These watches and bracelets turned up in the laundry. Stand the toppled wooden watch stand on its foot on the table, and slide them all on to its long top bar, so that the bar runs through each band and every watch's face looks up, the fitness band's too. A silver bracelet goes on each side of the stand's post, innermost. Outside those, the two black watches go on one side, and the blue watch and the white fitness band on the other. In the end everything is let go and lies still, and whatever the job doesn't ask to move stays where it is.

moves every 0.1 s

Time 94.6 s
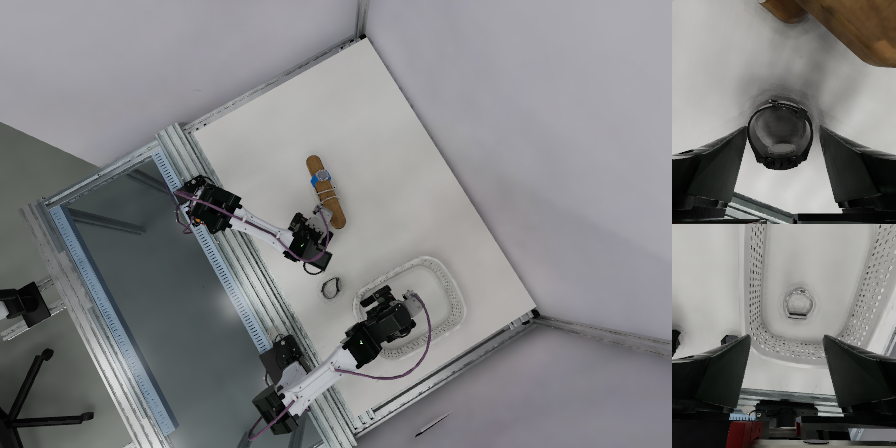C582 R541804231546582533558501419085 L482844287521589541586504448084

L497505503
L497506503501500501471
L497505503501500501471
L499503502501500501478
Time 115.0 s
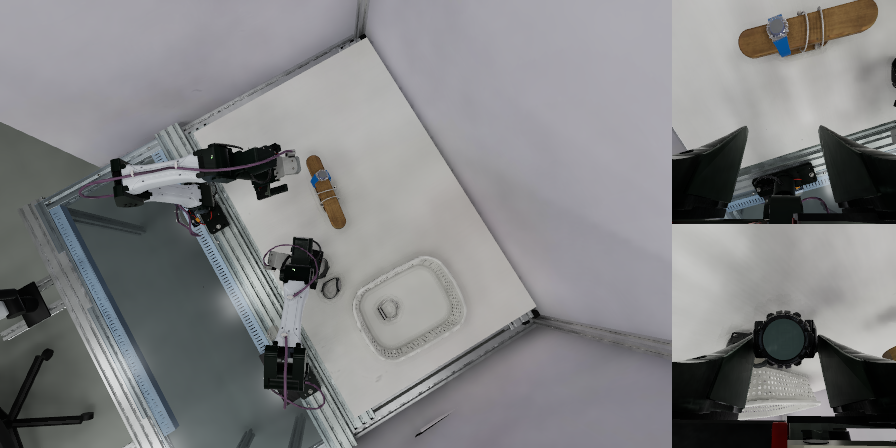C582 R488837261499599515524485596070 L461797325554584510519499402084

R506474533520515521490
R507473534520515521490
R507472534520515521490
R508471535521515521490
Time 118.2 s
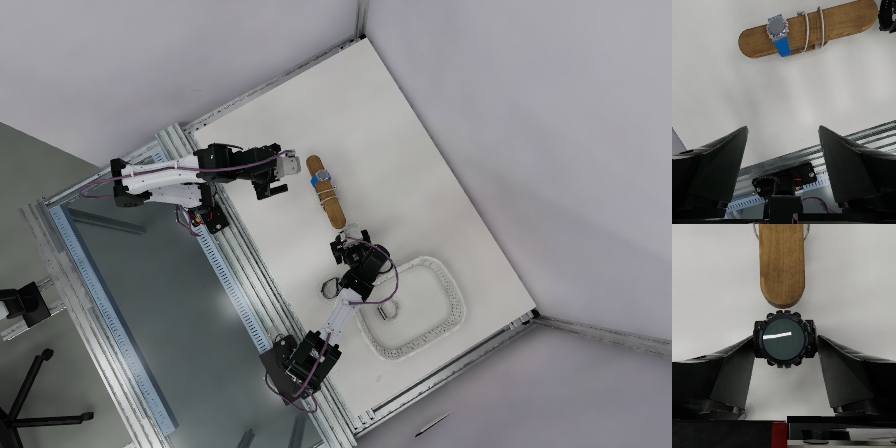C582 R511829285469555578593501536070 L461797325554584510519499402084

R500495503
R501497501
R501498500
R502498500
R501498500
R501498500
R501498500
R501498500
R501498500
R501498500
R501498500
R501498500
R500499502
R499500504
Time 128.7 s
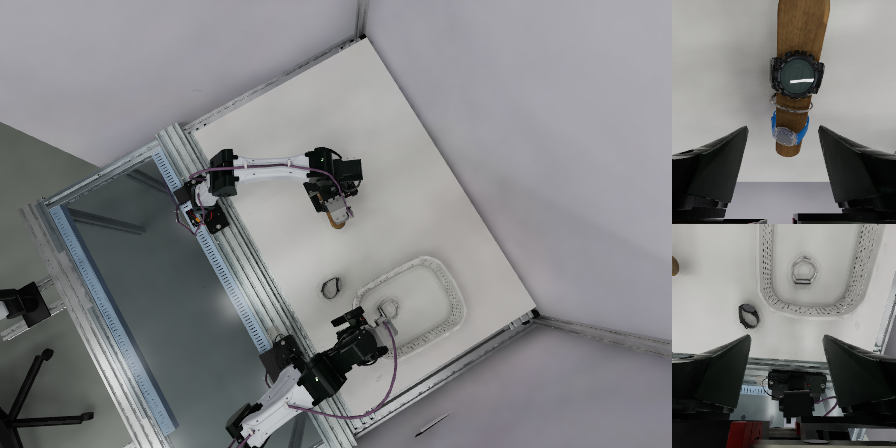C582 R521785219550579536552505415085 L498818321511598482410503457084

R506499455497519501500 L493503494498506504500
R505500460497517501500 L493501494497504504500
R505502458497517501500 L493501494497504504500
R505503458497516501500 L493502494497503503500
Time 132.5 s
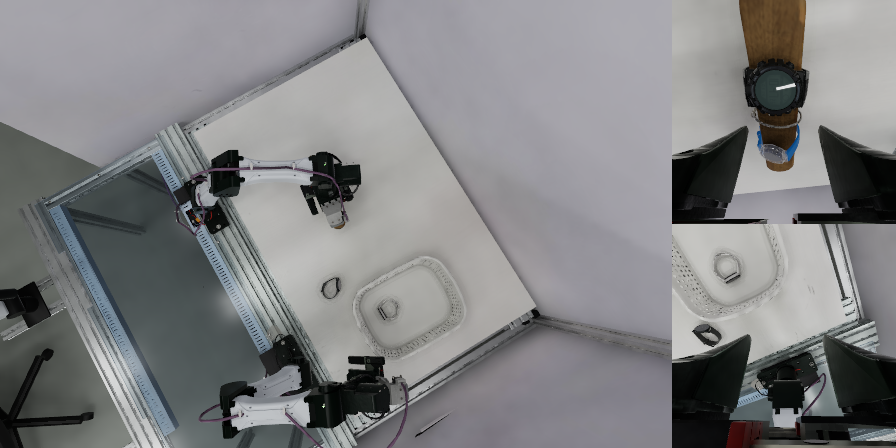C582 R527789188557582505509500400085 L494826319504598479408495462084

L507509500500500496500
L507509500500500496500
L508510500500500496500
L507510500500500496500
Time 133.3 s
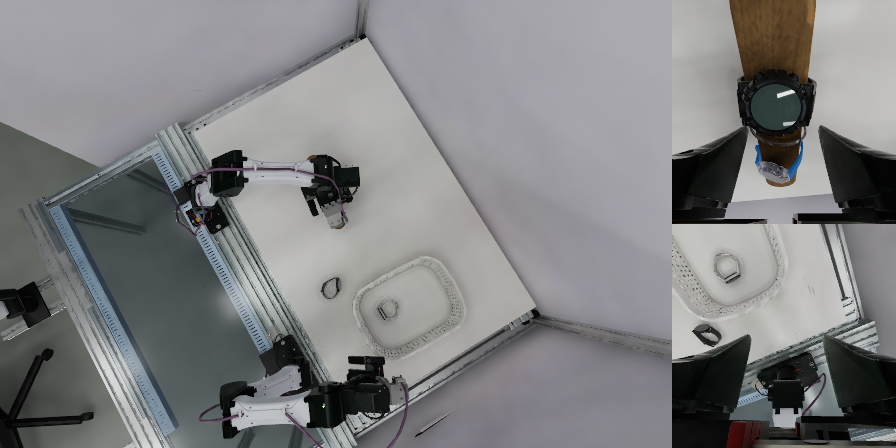C582 R527789188557582505509500400085 L494832319505598479408496462084

L505507500
L505507500
L505506500
L505504500
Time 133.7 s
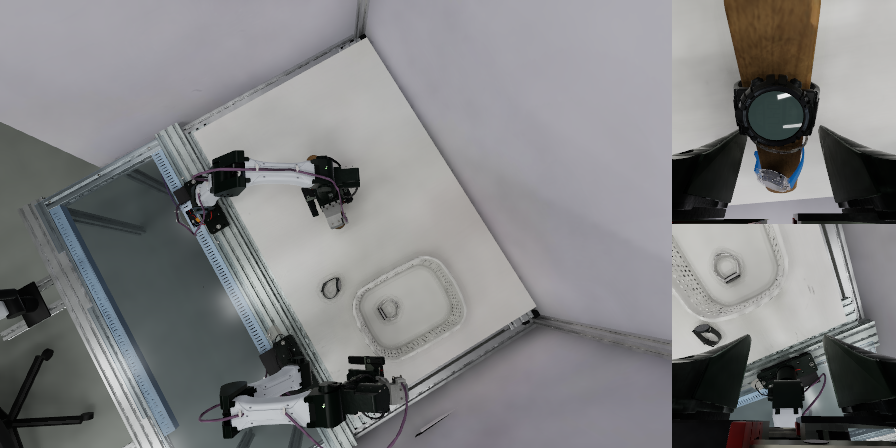C582 R527789188557582505509500400085 L494835319505598479408496462084

L505502500
L505500500
L505499500
L504499500500500498473
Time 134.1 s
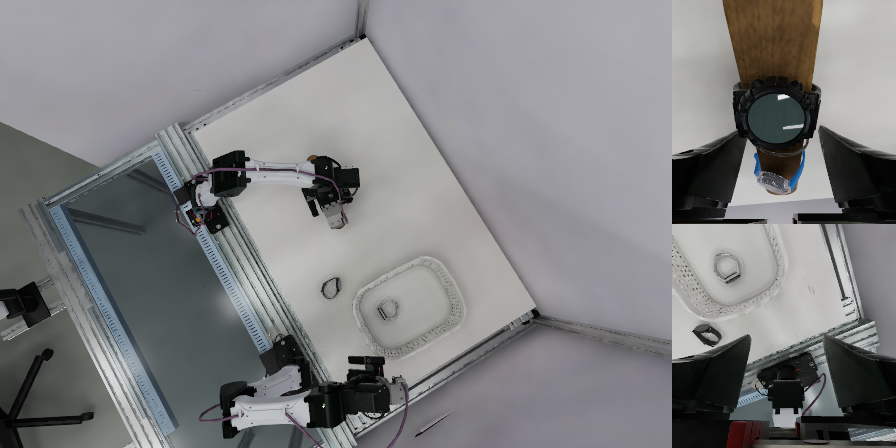C582 R527789188557582505509500400085 L495835319505598479408497462081

L504499500500501498473
L504499500500501498480
L502499500500500499493
L502499500500500499493
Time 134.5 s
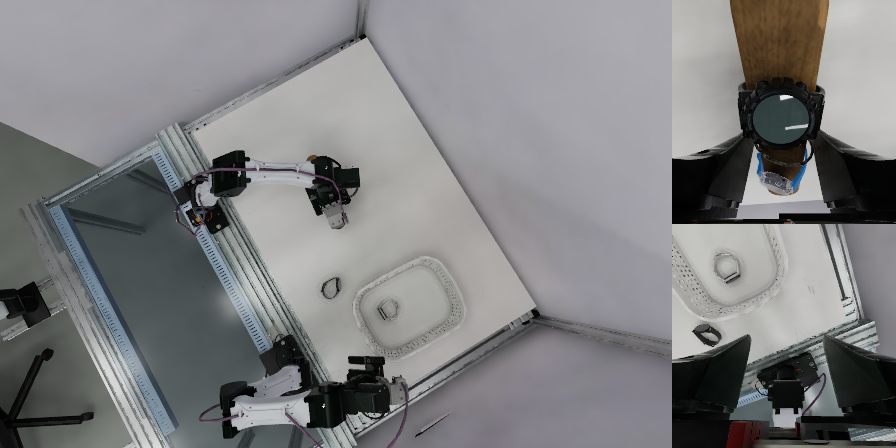C582 R527789188557582505509500400085 L495835319506598480408498462065

L501499500500500499493
hold
hold
hold
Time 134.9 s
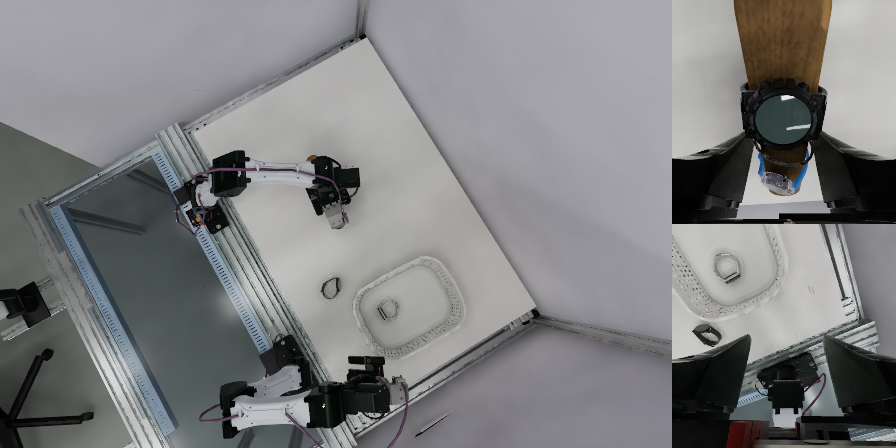C582 R527789188557582505509500400085 L496835319507598480408498461065

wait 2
L500497501
L499496503
L499494505
L498494507
L498493507
L498493508
L498493509
L498493507
L499493505
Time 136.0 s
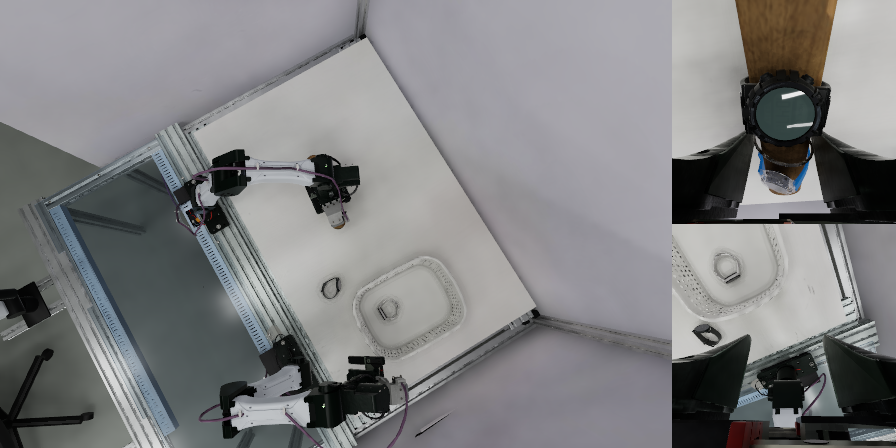C582 R527789188557582505509500400085 L496835320507598480408498461065

L499493504500502499521
L499493504500502499521
L499493504500501499517
L498493503
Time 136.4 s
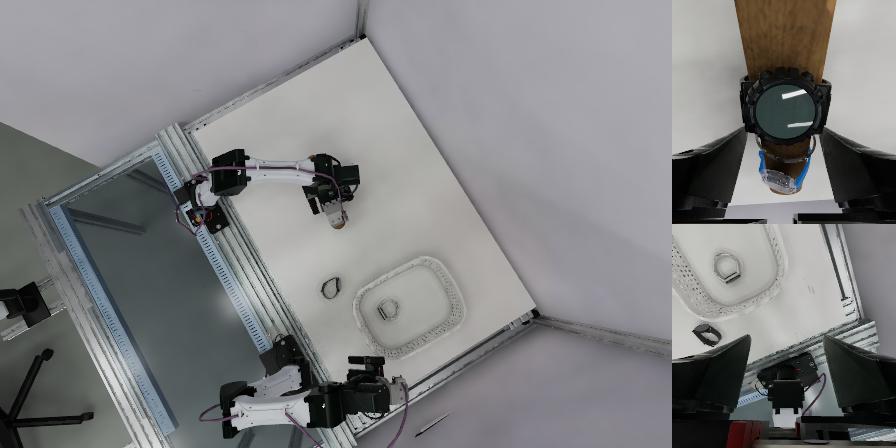C582 R527789188557582505509500400085 L495835321507598480408498462084

L499493502
L500493501
L500493500
L501494500
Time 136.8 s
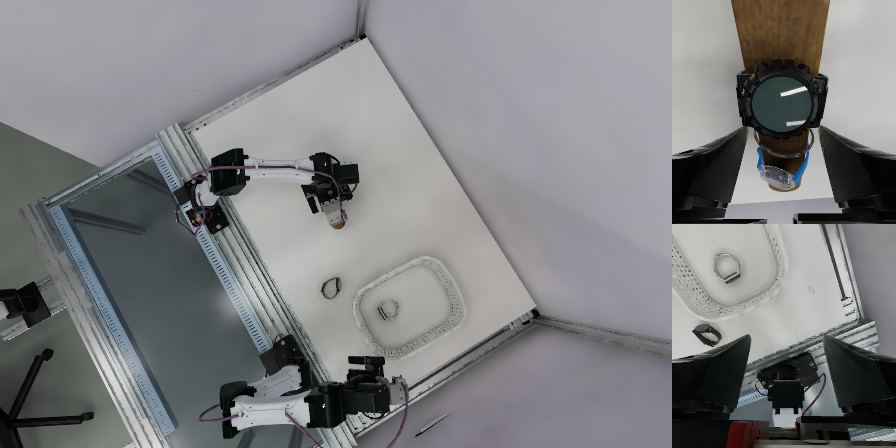C582 R527789188557582505509500400085 L495834321506598480407498462084

L502496500
L502498500
hold
hold
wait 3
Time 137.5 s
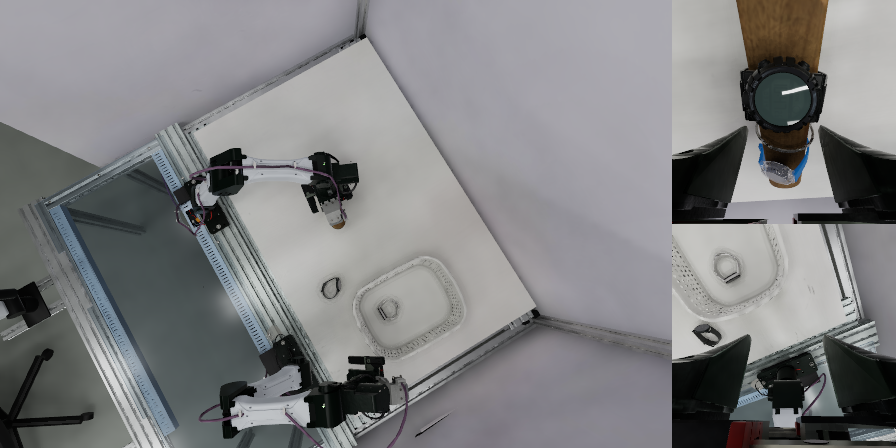C582 R527789188557582505509500400085 L495833321507598480407499462084

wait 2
L500502500
L500502500
L500502500
L500497499
L501492499
L502478498
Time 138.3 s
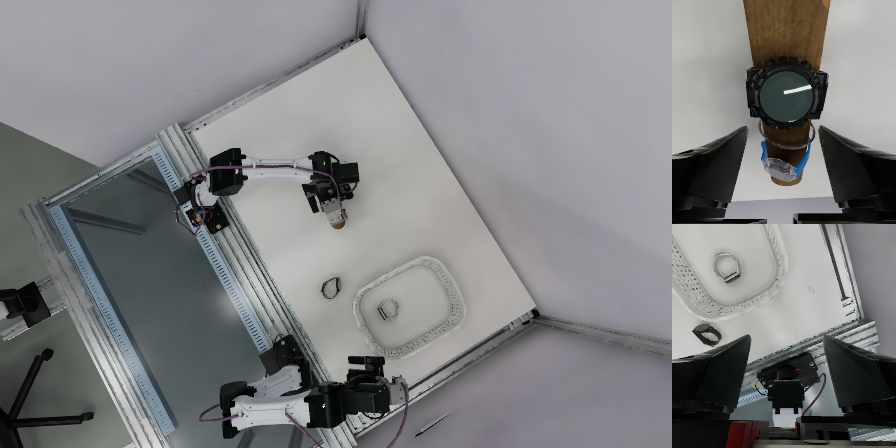C582 R527789188557582505509500400085 L496831321508598480407500462084

L502468496
L500462495
L497462494499500504500
L493473491499500506500
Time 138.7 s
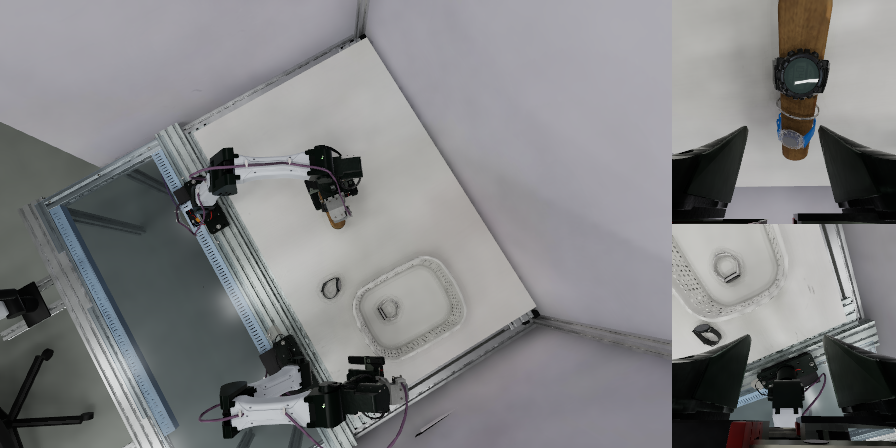C582 R527789188557582505509500400085 L500817322514597480408505462084

L492484489500499507500
L494499477501495508500
L499507466503491507500
L505510456504487505500
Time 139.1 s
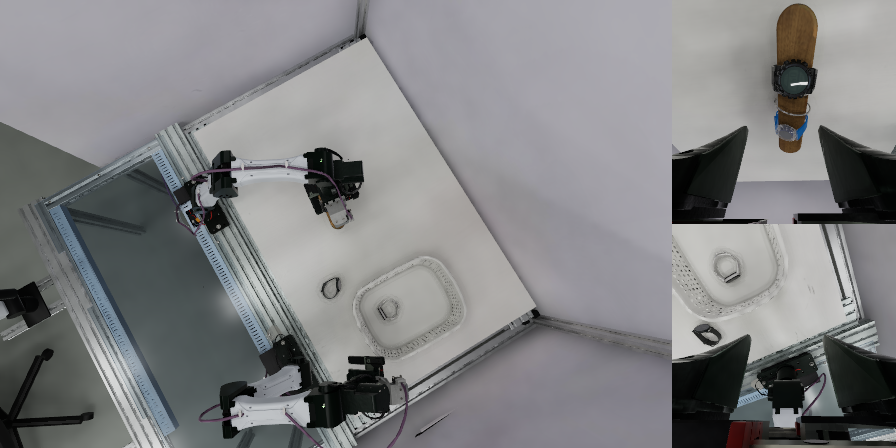C582 R527789188557582505509500400085 L500812315512597480409503460084

L509510454506484502500
L510510463507483501500
L513512466507482498500
L515513466506481496500
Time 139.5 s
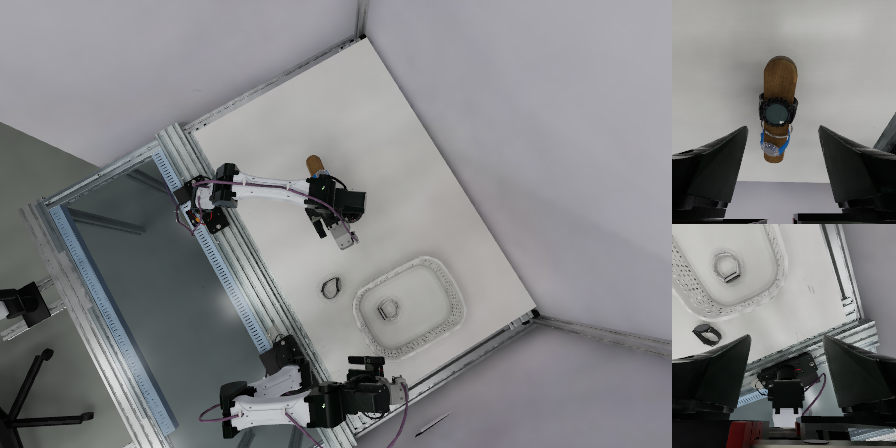C582 R527789188557582505509500400085 L500812301513598484413503450084

L515514466506482495500
L514517463505481494500
L513520460504482494500
L512522459503481494500
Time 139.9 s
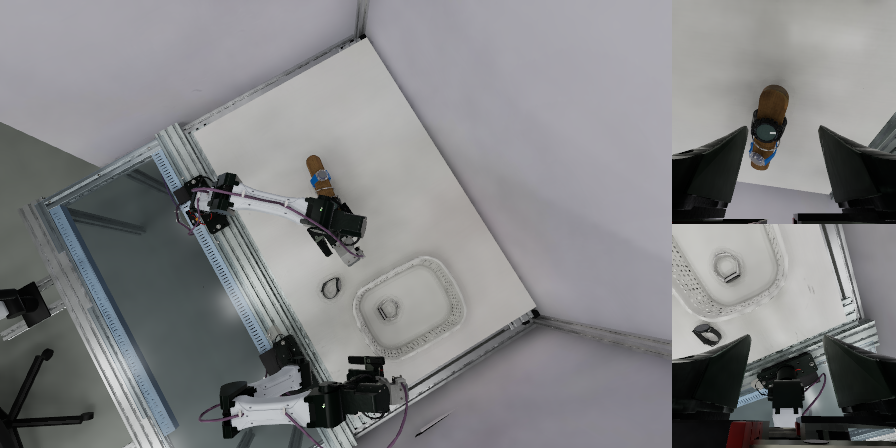C582 R527789188557582505509500400085 L503813289520597488421509440084

L509525459502481494500
L508527459501481494500
L507527461501482493500
L507526460500482492500
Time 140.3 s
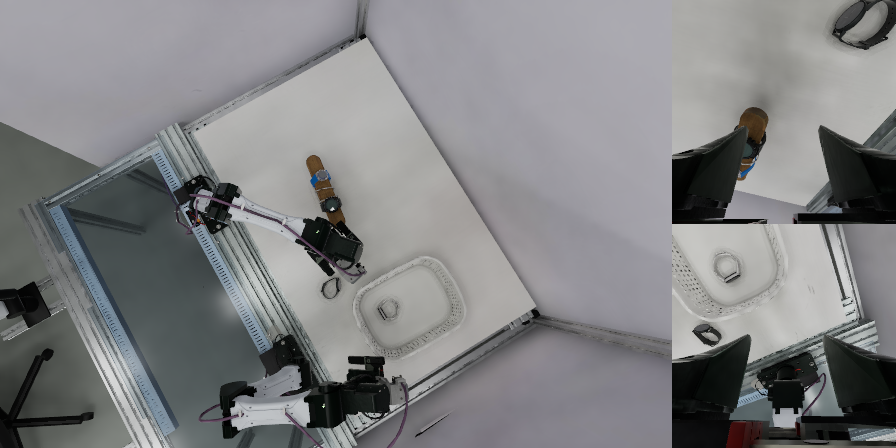C582 R527789188557582505509500400085 L503816275526596490429512430084

L507526458499482492500
L506525461499483492500
L505526460498483491500
L503529460497483491500
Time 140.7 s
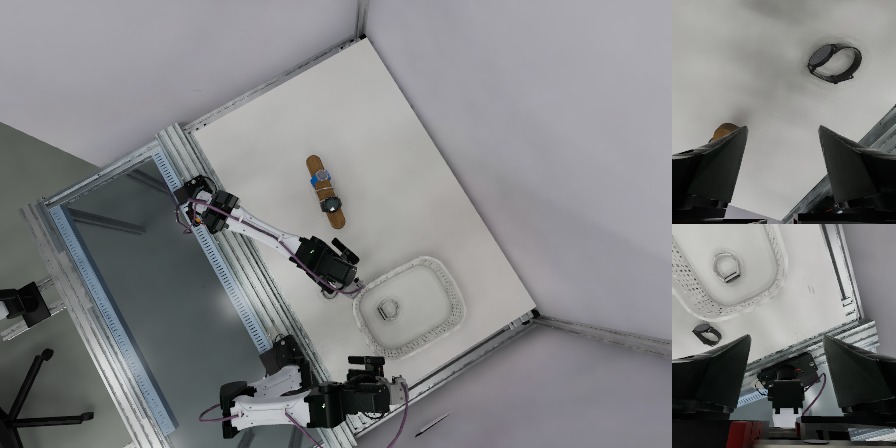C582 R527789188557582505509500400085 L502820262532594489438512422084

L502529461497483491500
L503527463496484491500
L505524468496486491500
L506524474497487492500
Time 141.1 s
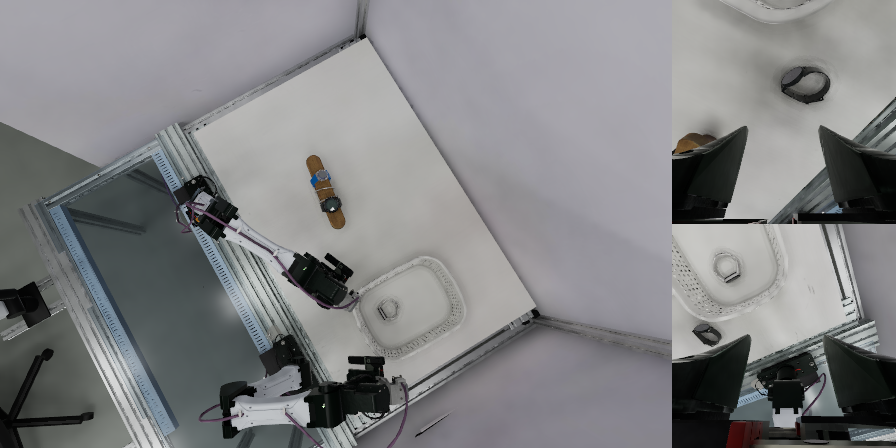C582 R527789188557582505509500400085 L499824251538592488447511416084

L506523480498489493500
L506522483499490494500
L505520487500491495500
L505519489501492495500
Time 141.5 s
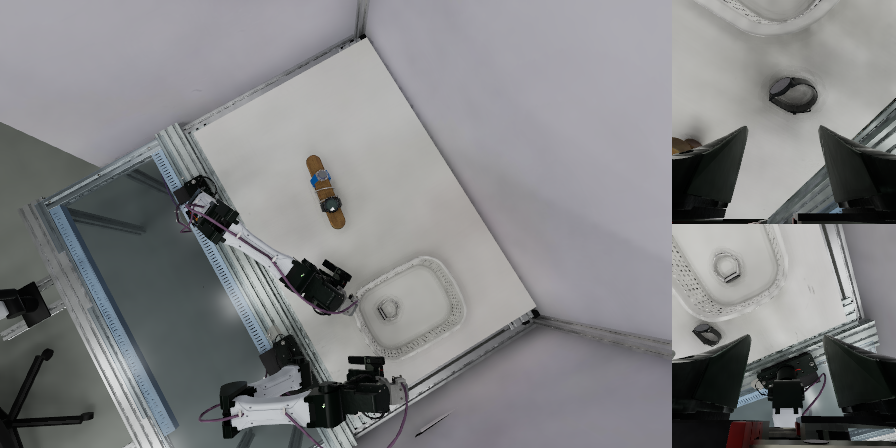C582 R527789188557582505509500400085 L499826246541590487452509413084

L504519491501493496500
L503520491501494496500
L502520491501494496500
L503520492501494496500
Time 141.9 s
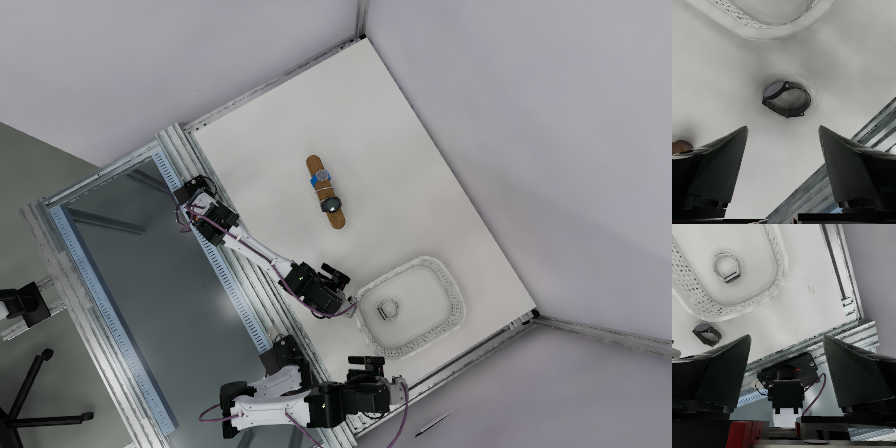C582 R527789188557582505509500400085 L499828244543589486455508411084

L503518494502495496500
L504517496502496496500
L505516499503496497500
L505516500503496497500
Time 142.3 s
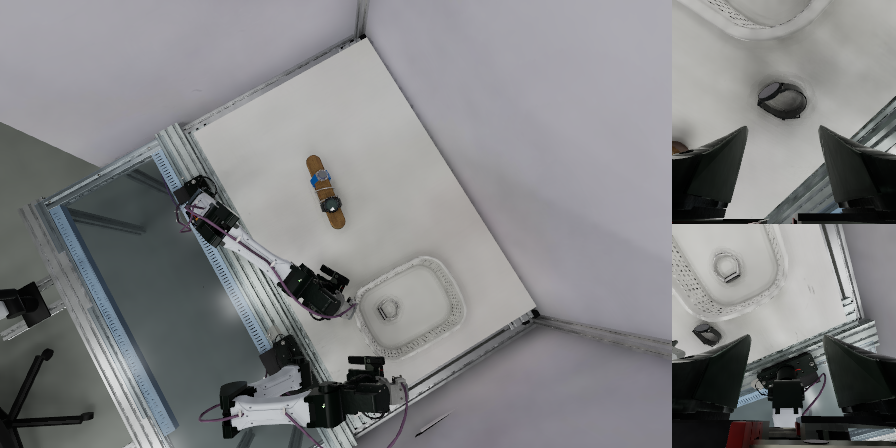C582 R527789188557582505509500400085 L499828243544589486456508411084

L505515500503496497500
L505514500503497497500
L504513500503497498500
L502509500502498498500
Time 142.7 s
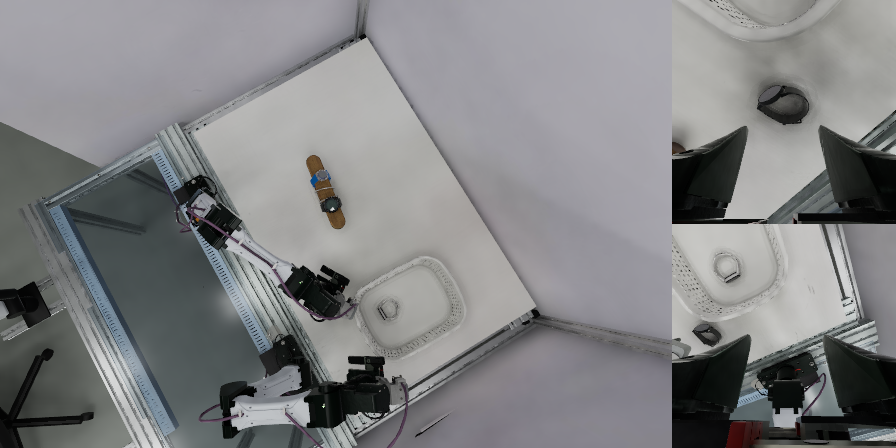C582 R527789188557582505509500400085 L499832243545589489458510410084

L502503500
hold
L501496500
L500496500
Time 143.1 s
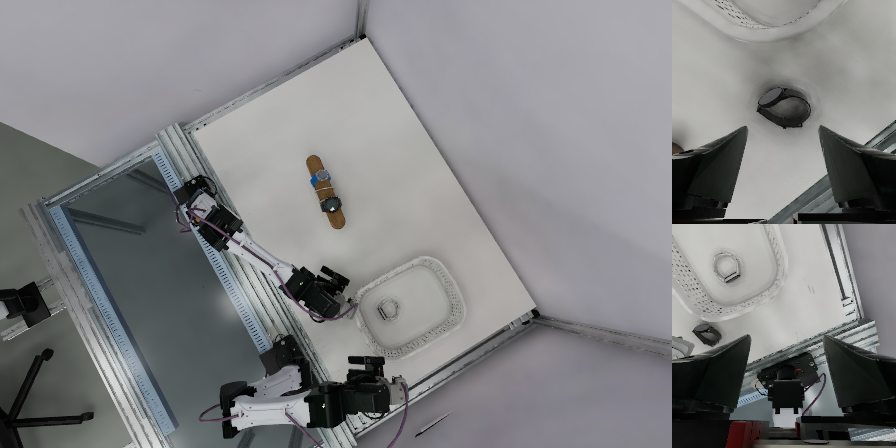C582 R527789188557582505509500400085 L500833243546588491459512409084

L499497500
L499497500
L499497500
L499497500
L499497500
L499497500
L500499499
L500500498498499500500
L502504497
L503508497
L505512496
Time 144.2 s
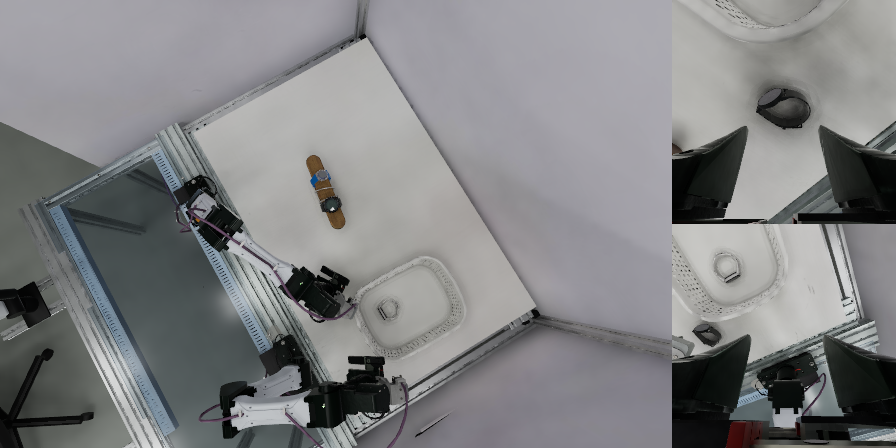C582 R527789188557582505509500400085 L500833242547588490460511409084

L505517497
L506521497
L505525497
L504523497
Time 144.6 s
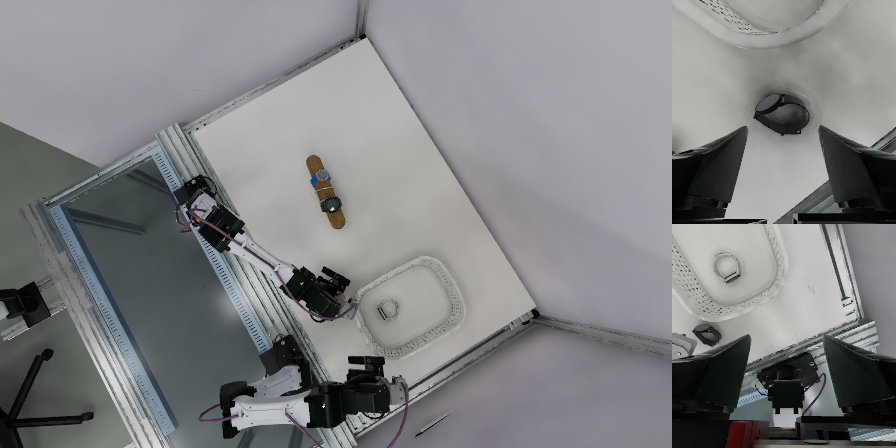C582 R527789188557582505509500400085 L501836242548587489460511409084

L504524498
L504522499
L504521498
L504521499
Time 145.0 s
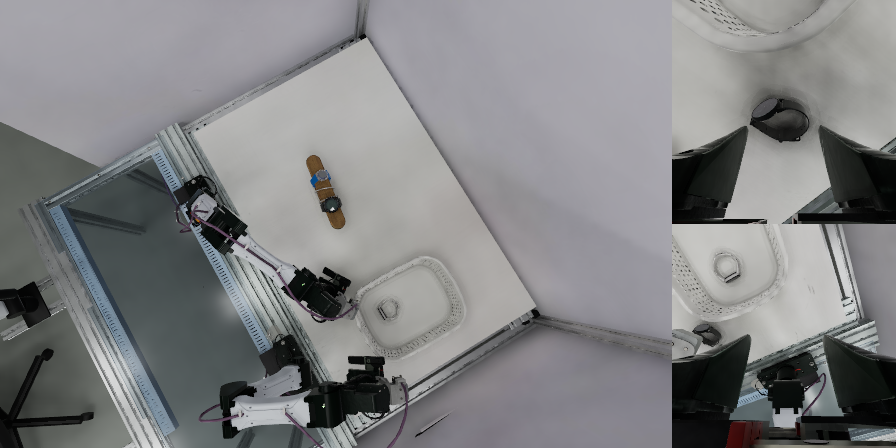C582 R527789188557582505509500400085 L502838241548587489460511409084

L504522500
L504522501
L503520501
L503518500
